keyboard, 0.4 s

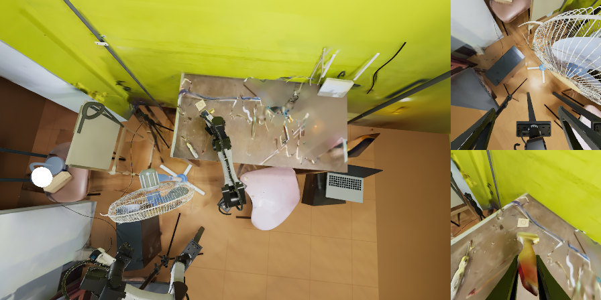R -89 1033 363, -35 57 74, 81 -20 54, 26. L -485 946 -316, -36 90 26, 58 0 81, 93. Camera 1254, 0 98 17, 100 0 0

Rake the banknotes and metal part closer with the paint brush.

R> d1 f1 w1 x4
